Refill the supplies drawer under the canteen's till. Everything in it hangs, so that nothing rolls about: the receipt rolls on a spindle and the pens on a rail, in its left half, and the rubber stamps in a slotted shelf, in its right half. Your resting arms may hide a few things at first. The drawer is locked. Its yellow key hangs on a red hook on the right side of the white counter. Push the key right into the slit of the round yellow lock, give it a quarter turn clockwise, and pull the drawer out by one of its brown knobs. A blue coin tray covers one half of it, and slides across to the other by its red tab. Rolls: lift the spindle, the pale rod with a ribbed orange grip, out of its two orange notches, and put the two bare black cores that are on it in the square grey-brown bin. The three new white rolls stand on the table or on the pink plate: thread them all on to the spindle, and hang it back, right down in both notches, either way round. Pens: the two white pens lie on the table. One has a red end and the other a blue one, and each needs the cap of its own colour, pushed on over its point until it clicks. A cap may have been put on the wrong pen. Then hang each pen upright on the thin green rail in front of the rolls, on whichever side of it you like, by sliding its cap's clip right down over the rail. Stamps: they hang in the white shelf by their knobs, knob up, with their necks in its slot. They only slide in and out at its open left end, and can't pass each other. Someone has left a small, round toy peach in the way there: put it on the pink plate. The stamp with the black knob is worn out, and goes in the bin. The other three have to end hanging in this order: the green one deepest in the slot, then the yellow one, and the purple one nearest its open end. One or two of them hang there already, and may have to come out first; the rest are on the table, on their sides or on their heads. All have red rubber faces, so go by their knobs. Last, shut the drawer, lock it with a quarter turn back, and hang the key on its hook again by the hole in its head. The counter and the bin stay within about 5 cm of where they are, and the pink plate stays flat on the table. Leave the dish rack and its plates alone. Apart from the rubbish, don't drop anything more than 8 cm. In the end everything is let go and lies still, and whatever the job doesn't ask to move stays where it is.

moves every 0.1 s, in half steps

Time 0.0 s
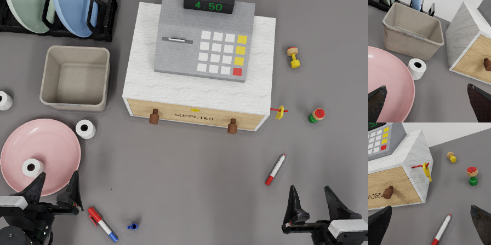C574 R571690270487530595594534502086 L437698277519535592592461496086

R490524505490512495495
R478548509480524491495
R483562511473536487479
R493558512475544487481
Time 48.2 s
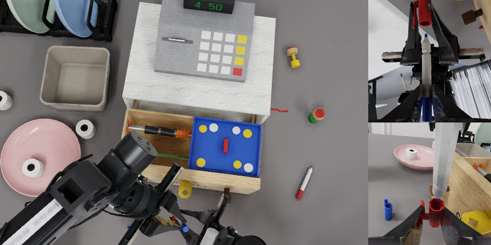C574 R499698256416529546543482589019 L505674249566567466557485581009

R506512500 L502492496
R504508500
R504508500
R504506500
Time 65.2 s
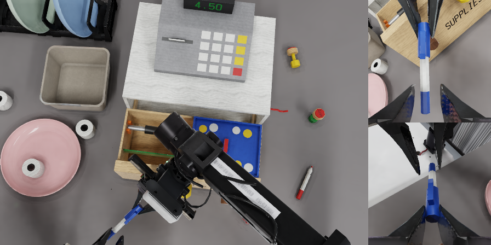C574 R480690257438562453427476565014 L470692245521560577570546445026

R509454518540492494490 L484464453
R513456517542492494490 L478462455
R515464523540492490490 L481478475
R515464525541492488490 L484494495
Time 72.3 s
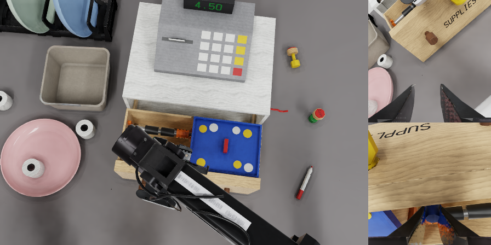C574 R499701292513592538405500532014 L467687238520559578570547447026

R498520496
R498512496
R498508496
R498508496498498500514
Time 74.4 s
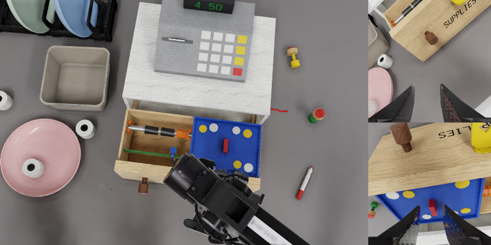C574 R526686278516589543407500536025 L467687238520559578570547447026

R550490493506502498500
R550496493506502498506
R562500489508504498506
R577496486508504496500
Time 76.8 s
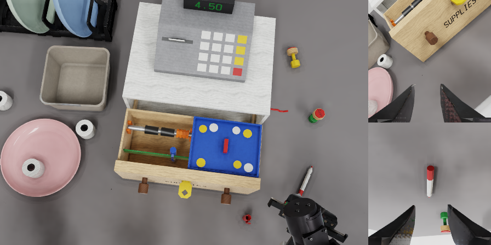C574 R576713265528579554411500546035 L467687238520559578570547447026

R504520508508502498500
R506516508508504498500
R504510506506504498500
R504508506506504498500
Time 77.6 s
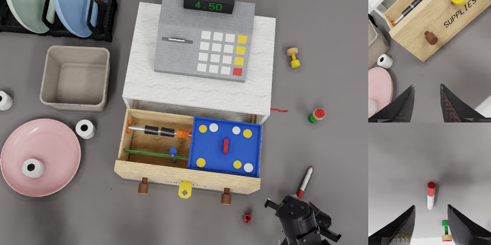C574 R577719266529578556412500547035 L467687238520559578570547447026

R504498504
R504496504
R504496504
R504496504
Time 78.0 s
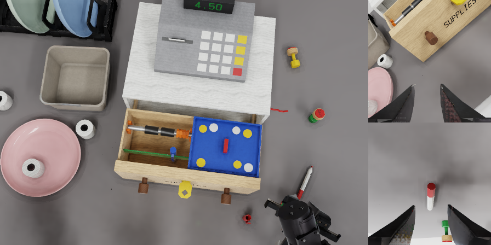C574 R577720266529577556412499547035 L467687238520559578570547447026

R504496504
R504496504
R502496502
hold
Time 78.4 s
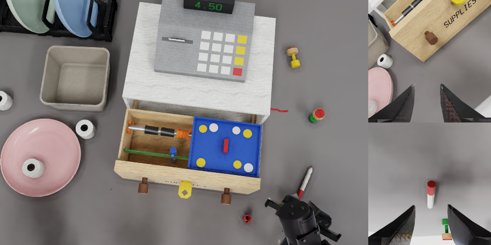C574 R577719266530577557412499547035 L467687238520559578570547447026

hold
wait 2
R505514510
R509524518
R507526522
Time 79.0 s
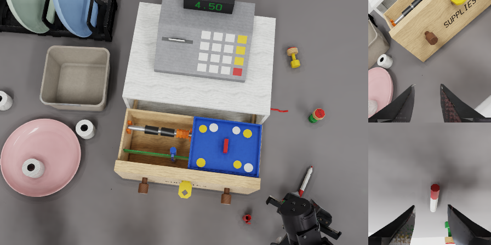C574 R579722268531577556412500548035 L467687238520559578570547447026

R503520522
R501518518
R501514514
R501514512
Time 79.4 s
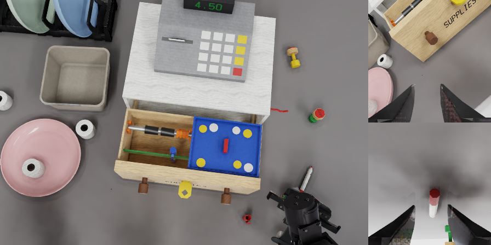C574 R580725271531576557412500548035 L467687238520559578570547447026

R501514512
R501514510
R499512510
R498508506500500502464
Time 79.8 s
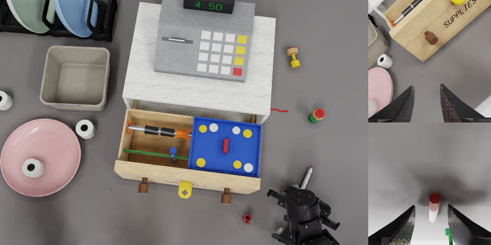C574 R581727272531576557412500548028 L467687238520559578570547447026

R496504502500500502464
R496502500500500502479
R498502500500500500492
R498502500500500500492
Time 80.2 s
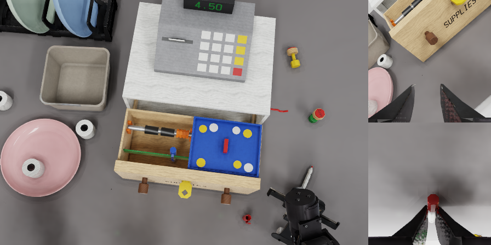C574 R581727273531576557412500548009 L467687238520559578570547447026

R500502500500500500492
hold
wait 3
R496466494494502508492
R491430488489506515492
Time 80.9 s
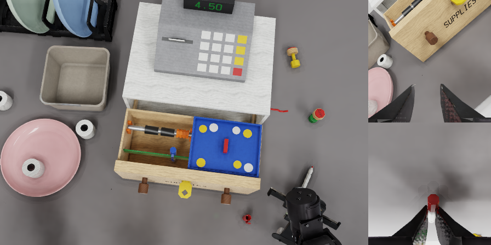C574 R580723273529578556412498548009 L467687238520559578570547447026

R483434481483512523492
R480468467473514527492
R478484463470516532492
R474480467472516536492
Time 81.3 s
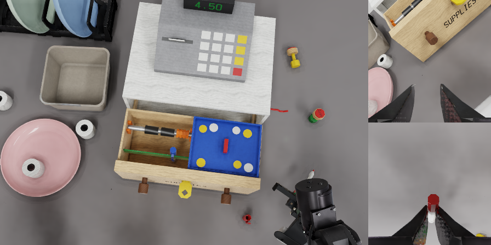C574 R576714269519588543418491557009 L467687238520559578570547447026

R470478471474518535492
R468480472472516536492
R468480472472516536492
R466478472472516536492
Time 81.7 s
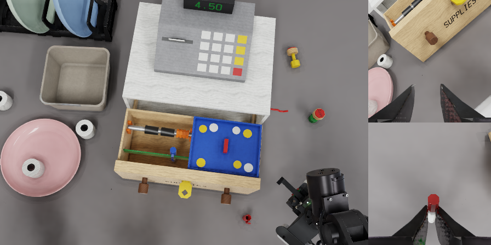C574 R571710265504596526428484567009 L467687238520559578570547447026

R462478472474518535492
R462478472474518535492
R461478474472516536492
R461476474472516536492
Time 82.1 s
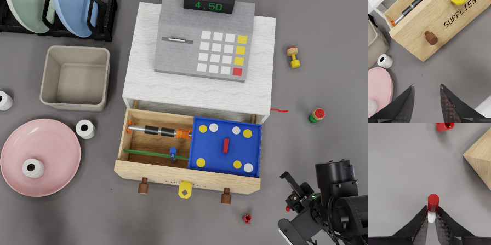C574 R565706262485598512439482577009 L467687238520559578570547447026

R459476474472516536492
R459476474472518538492
R457476476472518538492
R455474476472518538492
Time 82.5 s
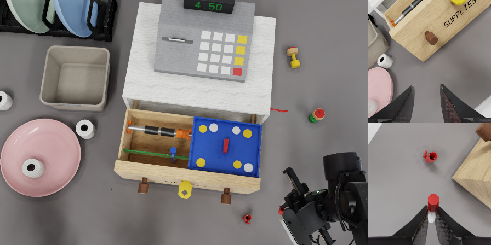C574 R559702259466594499452483586009 L467687238520559578570547447026

R455474478472516538492
R455474478472516538492
R455474478474518535492
R455472480474518537492
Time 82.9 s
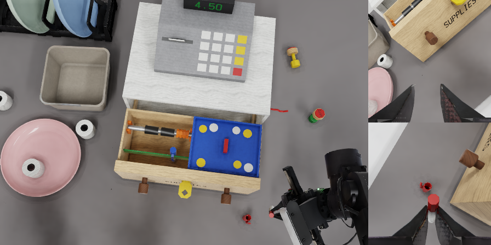C574 R552699256447584490465488593009 L467687238520559578570547447026

R457470480472518538492
R459472480472516536492
R469478484479512525492
R479494489487508517492
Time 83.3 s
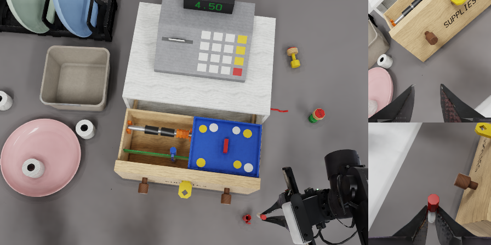C574 R546696254433572485474495596009 L467687238520559578570547447026

R486506491491506513492
R488510495493506512492
R488508497493504510492
R488506497493504510492
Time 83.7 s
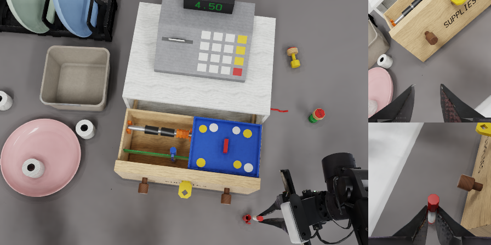C574 R545699253429569485477498597009 L467687238520559578570547447026

R488506497493504510492
R490506497495504510492
R492502496496504508492
R494496498496502506492
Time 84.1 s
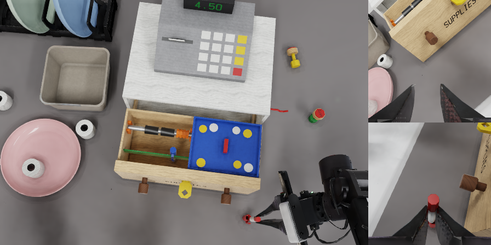C574 R544701253427567484478499598009 L467687238520559578570547447026

R494492498498502506492
R494492498
R494492498
R494492496
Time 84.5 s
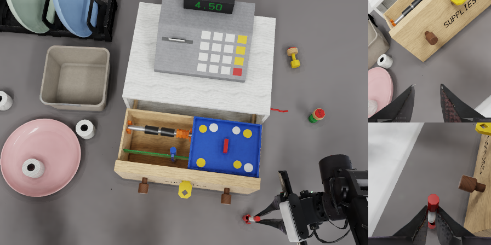C574 R544700253426566484479499598009 L467687238520559578570547447026

R496494496
R498496496
hold
hold
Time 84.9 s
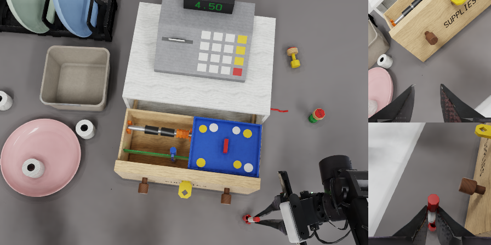C574 R543700253425565484479500598009 L467687238520559578570547447026

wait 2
R500508504
R500516508
R501526510
R500530508
R500532506
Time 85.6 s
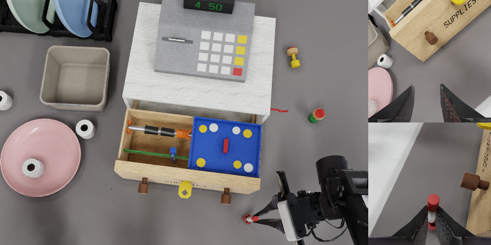C574 R543704253425564484479500598009 L467687238520559578570547447026

R500530506
R500526506
R500520506
R500518504
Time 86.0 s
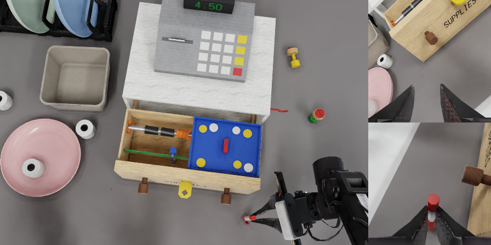C574 R543708254425564484479499598009 L467687238520559578570547447026

R504522504
R504522504
R504522502
R504518502
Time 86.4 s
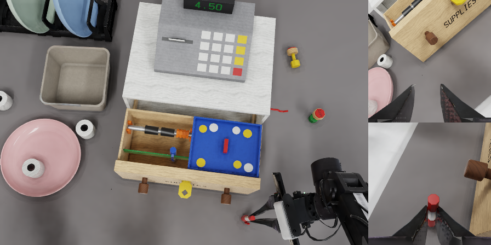C574 R543711254424563484479500598009 L467687238520559578570547447026

R504512504
R504510504
R504510504
R504510504
R506510504
R506510504
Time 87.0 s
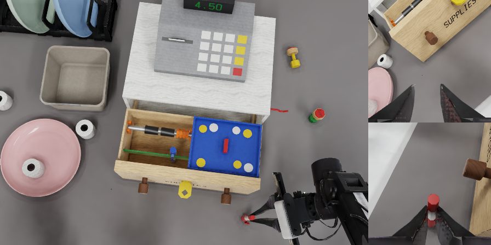C574 R543711254424563485480500598009 L467687238520559578570547447026

R506508502
R506508502
R504508502
R504508502
R506508502
R506508502
R506508502
R504508502
R506508502
R506508502
R502478504496500494492 L501492514504504498500
R498448504490502497492 L501484526510508495500
R492426500486504501492 L504478532516512493500
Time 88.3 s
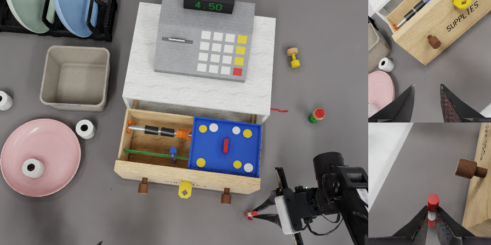C574 R544707256427566484480502598009 L467685240523557579570546446026

R476418499470510510492 L506476540520514493500
R466418506461514512492 L506472546522516493500
R455420514455518514492 L508468548524516493500
R451420517453522516492 L508466548526518495500
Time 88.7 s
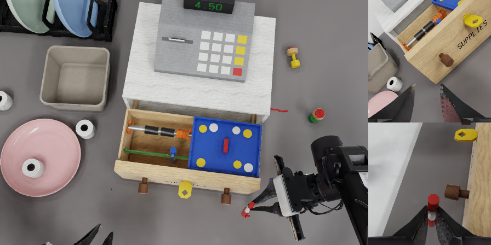C574 R539695260424561477487520597009 L466682249532546583568549446026

R464442508467516514492 L510474530518514497500
R463444512469516514492 L513472527518514497500
R453438520465518514492 L510476534518514495500
R457444518471518516492 L511476525514514493500
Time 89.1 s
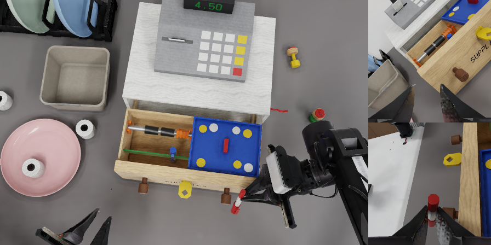C574 R533687264420554474494536593009 L466678256538535585567553448026

R457444520471520516492 L517472523514516493505
R451440529469522518492 L516474529516518493505
R451440527473520517492 L513472527514516491500
R451442529477520519492 L517468523516518491500
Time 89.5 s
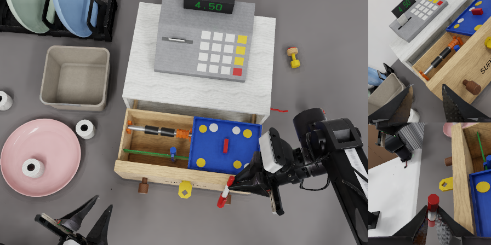C574 R526680269415547476503549587009 L466675262545528585564556448030

R446442535477520521492 L515470525518518491500
R446442537479520523492 L515470525518518491500
R446442539481520527492 L515466525518518491500
R444440541483522529492 L515462527517518489500
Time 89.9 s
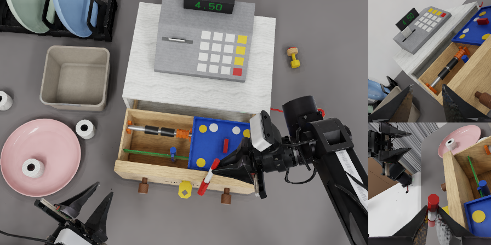C574 R517674276408537484509558581009 L467673268551520584563558448030

R446438537488518531492 L515464523517518489500
R446438537490516533492 L515464525519520489500
R444438539492516534492 L515462527522520491500
R452440533496512530492 L515462523522518491500
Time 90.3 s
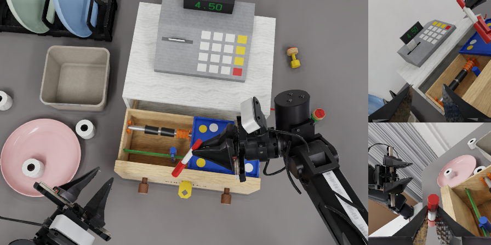C574 R507667284402521495510564576009 L468669274557511581561560448030

R454438534500510534492 L513460523522518491500
R450442537500512536492 L512460529524520491500
R459452528501508528492 L511464521522516491500
R463454524501506528492 L511462517522516491500
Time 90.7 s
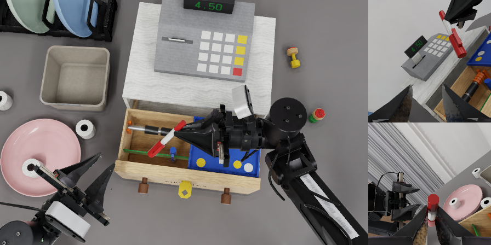C574 R499660291400503503505566575009 L469666280564501577560562449030

R467458524501506528492 L509462520522516493500
R467464522503506526492 L507464522520516493500
R481472511503504516492 L509470510516512495500
R482474507503502514492 L508472506514510495500
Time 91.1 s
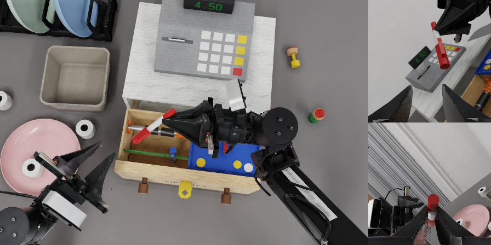C574 R494656296401490509500566575009 L469663284568494573558564450030

R482474509505500514492 L506474508514510493500
R482478507505500514492 L504476508512508493500
R486478505505500512492 L504476504512508495500
R488480503505500510492 L504480504510508495500
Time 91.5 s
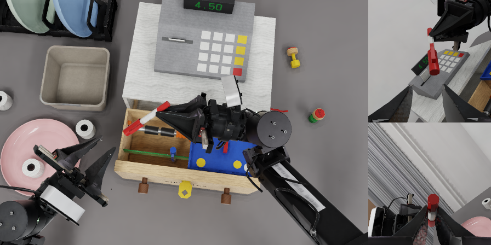C574 R491653298402483511497566575009 L469661287570490571558565451030

R488482503503500510492 L504480504510508495500
R488484505503498510492 L504480504510506495500
R488484505502498508492 L504480504508506498500
R492488500504498506492 L504484500506506498500
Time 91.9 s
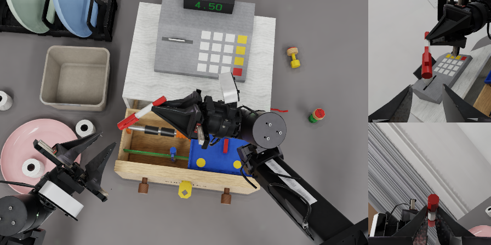C574 R489652300403477513494565575009 L470660288571487569558566452030

R496490494 L504486496506506498500
R498494494 L504490496504504498500
R498496494 L502492496
R498496494 L502492496
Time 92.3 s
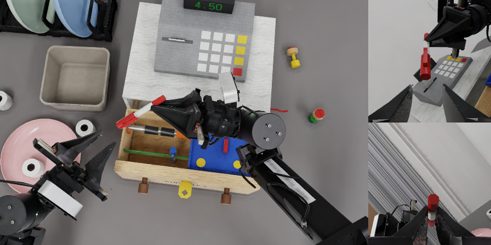C574 R489651300404476513494565576009 L470659288572486568558566452030

R498496494 L502492496
R498496494 L502494496
R498498494 L502494498
hold
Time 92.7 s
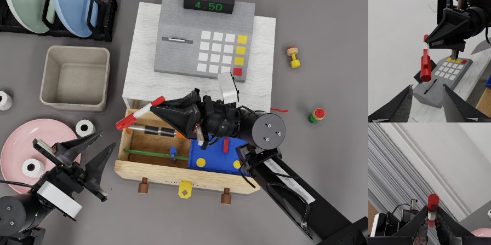C574 R489651300404476511493564576009 L470659288573485567558566452030

hold
hold
hold
L511498509498502498500
L521496519
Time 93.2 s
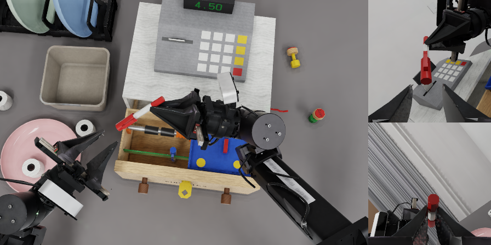C574 R489651299403476511493564576009 L472658289574485566557566451030

L521496521496502498500
L515496519496500496500
L511498515
L509498516
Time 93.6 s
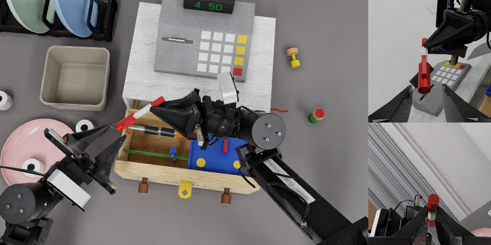C574 R489651299403476511493564576009 L475658292574486565558564449030

L509496514498498498500
L509498514
L509500514496500498500
L505500510
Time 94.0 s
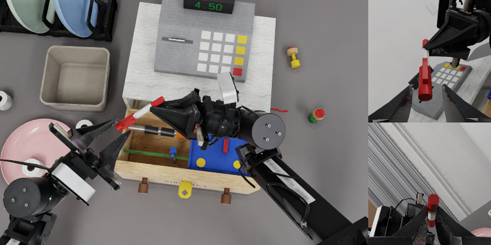C574 R489651299403476511493564576009 L477657294574486565558562448030

L502500506498498498470
L500502504500498500470
L498502504500498500483
L498502502500500500487
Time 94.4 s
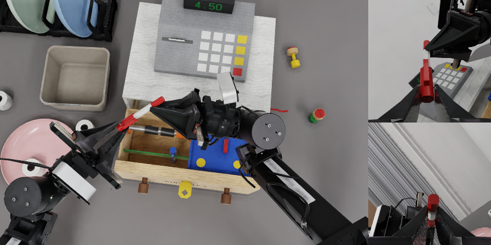C574 R489651299403476511493564576009 L477657294574485565558562448013

L498502502500500500487
L498502502500498500487
hold
hold
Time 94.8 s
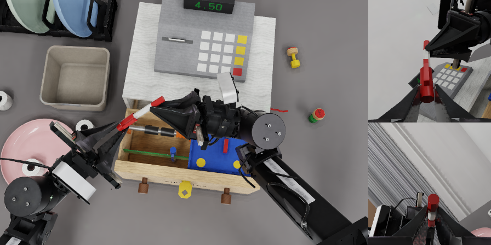C574 R489651299403476511493564576009 L477657294574485565558562448013

hold
hold
R500500500500500500518
R500500500500500500518
R500500500500500500514
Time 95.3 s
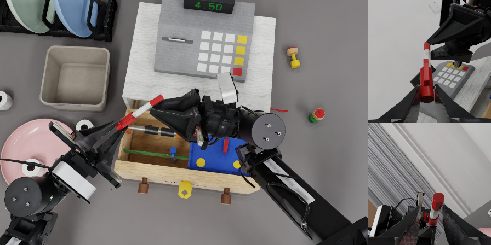C574 R489651299403476511493564576025 L477657295573485567559562448013

L504500498
L504500498
hold
hold
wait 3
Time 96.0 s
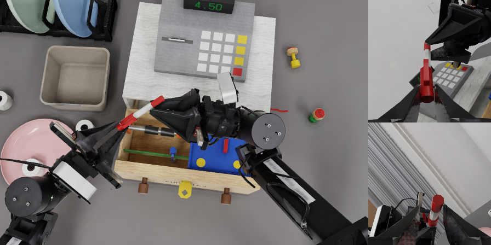C574 R489651299403476511493564576026 L477657294574485566559562448013

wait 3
R530508498500500498500 L502506500504504508490
R558516495 L502510500511508515490
R574520490502500496500 L502512500513510521490
R550514491 L502508500511508515490
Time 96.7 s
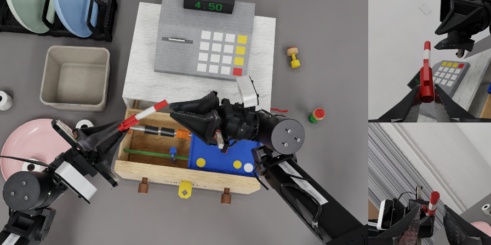C574 R499653299403478512495564577026 L477659294578488562551570449013

R535514486507496484500 L504512500513508521490
R531522482512496469500 L504516500517510527490
R533528482516496461500 L504520500522512535490
R531534486516498459500 L506524500522514537490
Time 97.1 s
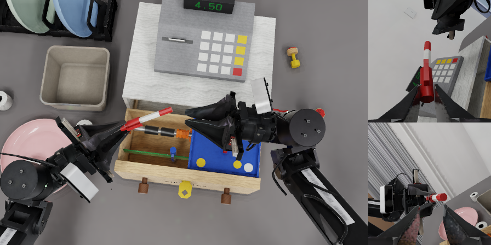C574 R505655296401494509504557582026 L478661295583496555534583455013

R529536486516498457500 L506524500522512537490
R529534484516496457500 L504526498520512537490
R531538484516496457500 L504526500520510539490
R531538482516496459500 L504526500518510541490
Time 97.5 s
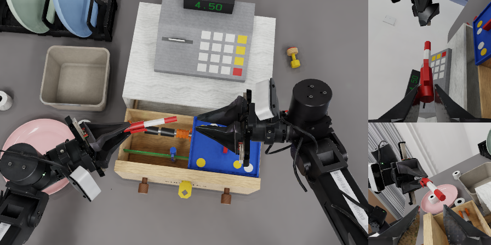C574 R510659294402519508516545588026 L479664295587508549510593466013

R531536480518496459500 L504528498516510541490
R533532480518496459500 L504530496516510541490
R535532482518498457500 L504530498514508541490
R535532482516498457500 L502530500514506543490
